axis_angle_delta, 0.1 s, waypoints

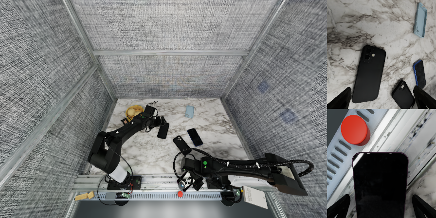R 19 -89 18, -16 23 -96, 82 58 0, 93. L 364 88 107, 38 -49 -79, 0 -85 53, 93. Camera -60 64 795, 64 0 -77, -1 -100 0

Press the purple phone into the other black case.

right position: -0.1 0.0 0.0; rotation: -0.44 -0.10 0.89 0.3; gripper: 9.4
left position: 0.0 0.0 6.0; rotation: -0.96 -0.27 0.05 24.8; gripper: 9.4
